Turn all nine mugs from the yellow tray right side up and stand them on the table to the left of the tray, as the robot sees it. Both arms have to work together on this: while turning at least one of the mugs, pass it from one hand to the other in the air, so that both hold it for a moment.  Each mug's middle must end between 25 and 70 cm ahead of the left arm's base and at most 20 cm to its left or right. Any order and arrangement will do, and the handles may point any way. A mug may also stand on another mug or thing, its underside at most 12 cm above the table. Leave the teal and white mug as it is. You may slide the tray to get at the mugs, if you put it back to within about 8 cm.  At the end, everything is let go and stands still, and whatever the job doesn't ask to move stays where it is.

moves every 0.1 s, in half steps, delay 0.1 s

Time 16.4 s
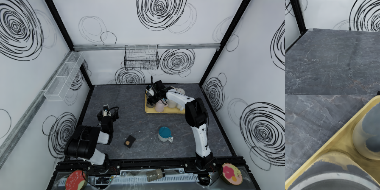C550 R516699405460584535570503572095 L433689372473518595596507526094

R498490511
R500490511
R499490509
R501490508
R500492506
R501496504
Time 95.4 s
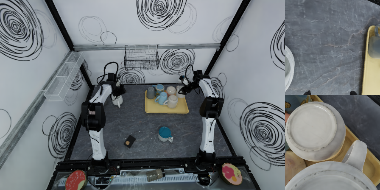C550 R583688427452581534567509574082 L461682408536579550587452511040

R446386481498512529490 L517422489531500467500
R427418469485512535490 L519422489533500467500
R412416462478512540490 L524426472532500460500
R399406462478514544490 L525418470535500457500
R398400467479514548490 L528406471539500456500
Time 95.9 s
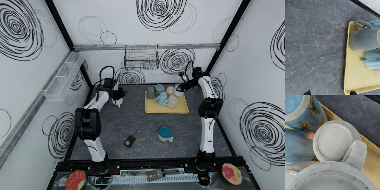C550 R575682423446579529572525565082 L464678400547567557578438508040

R398404467478516551490 L528402473540500453500
R401400468479516552490 L530400472542500453500
R402398470481516552490 L528402471542502453500
R402384470483516553490 L526400467543502454500
R397380468484514555490 L527396464545502454500
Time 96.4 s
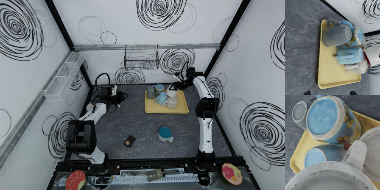C550 R559679419433571521571553546082 L469671390560546566560420501040

R392376467485512557490 L526394461545502454500
R395376468485512557490 L527392458545502454500
R393374469485512559490 L528392454546502456500
R422382479498506548490 L522404468539504467500
R425370483501508549490 L521404465541502466500
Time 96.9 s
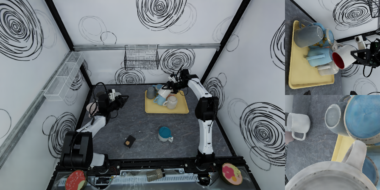C550 R541676412421559515561576522082 L473663380566519573538408490040

R426358484501508551490 L519406459542500463500
R443364485508506544490 L515422465535500472500
R434356482506504547490 L512416462538498469500
R448366487514500539490 L503418478534498477500
R439372473507500542490 L510434462531498474500
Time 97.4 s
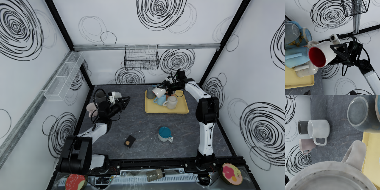C550 R530671409413546517547588502082 L477656373568498574520404479040

R431374462501500544490 L511438455530498470500
R421378448496502546490 L521460454521498471500
R439374461506498540490 L513458472520496478500
R443370466508498540490 L511462483517496481500
R460368478515498535490 L505464492516494486500
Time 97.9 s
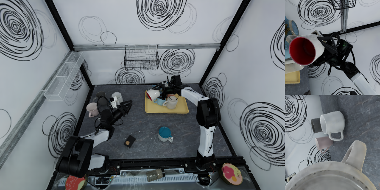C550 R518671401408537515534592483082 L481655366567487573508403476040

R465380474512500534490 L513474500511496490500
R467386474514500531490 L514476510510498492500
R463390469515498529490 L514476514511498494500
R464390473518496525490 L513470517513498495500
R472388481522498524490 L512458515515498495500
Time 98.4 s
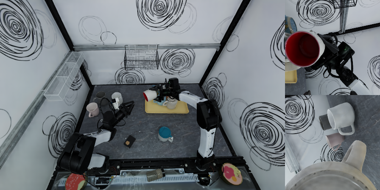C550 R512671397406531515525592469082 L485659366567489573506402479040

R483388489525498523490 L509450514517498494500
R486390490527498520490 L508448516517498494500
R486394490528498519490 L509452518517498494500
R484396487528498518490 L509454520515498495500
R481400483526498518490 L511454517516498496500
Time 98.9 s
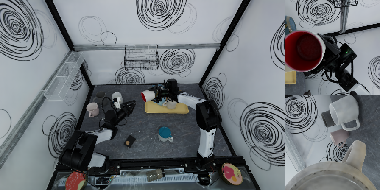C550 R510670395405528514521591463082 L487658368567488573506402479040

R485398488530498517490 L507452514518498496500
R492396495531498516490 L504456511516498496500
R497392499535498515490 L502462510514498497500
R498394501535498515490 L501462508516498496500
R500394500535498515490 L501462508516498496500
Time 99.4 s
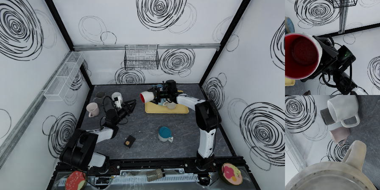C550 R508671394405527513520589460082 L488657369567487573506403478040

R500394500535498515490 L501462508516498496500
R498400501535498515490 L500462506514498497500
R498420501530498512490 L499470503512500498500
R499450503520498508490 L500484500508500499500
R497480503510498503490 L499494498
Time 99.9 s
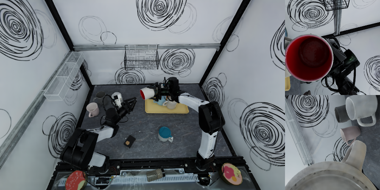C550 R508658393403519517515595474082 L488652370566482573504404472040

R497498503
R499500503
R499502503 L500506500
R499506503 L500506500
R499508503 L500504500
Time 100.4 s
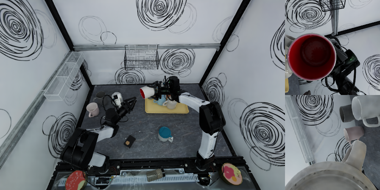C550 R508656393403518516514596476082 L488652370566481572504404471040

R499510503
R501510502
R501512502
R501512502
R499512503
R499510503
R501512502
R501510502
R500508500
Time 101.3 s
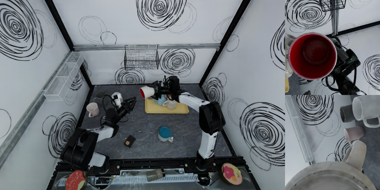C550 R508656394403519516514596476082 L488652370566481572504404471040

R500506500
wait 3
L507502512497498499500
L513500525
L532496548495498498500
L549490563
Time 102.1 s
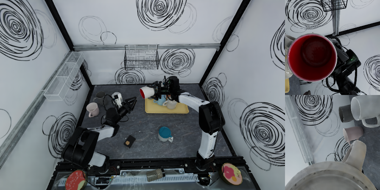C550 R508657394403519516515596476082 L489652372566482573504404472040

L544490556
L544490556
L547490559497498499500
L539490549
L537490542
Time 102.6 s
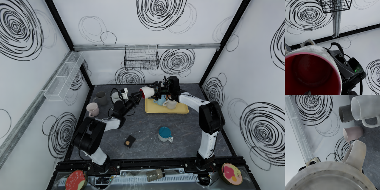C550 R508657394403519516515596476082 L500650384567481572503404472040

L535490536
L533488533500500500500
L527490526
L513498517
L508502510
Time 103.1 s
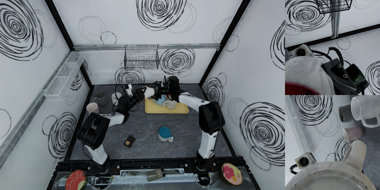C550 R508657394403519516515596476082 L505647389567481572502404472040

L507500506500498500460
L507500506500498500460
L506500504500500500484
L506500504499500498491
L506500504499500498491
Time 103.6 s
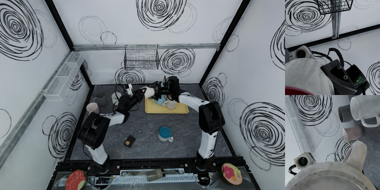C550 R508658394403519516515596475082 L505648389567481572503404472010

L503500503499500498491
R497498497
R497498497
R497498497501500502514
R497498497501500502514
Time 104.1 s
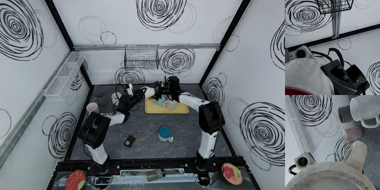C550 R508658394403519516515596475082 L506648390567481572503404472010

R497498497501500502513
R496502495 L499492498
R496502495 L499492498
R499502496 L501492497
R502502493 L501490496
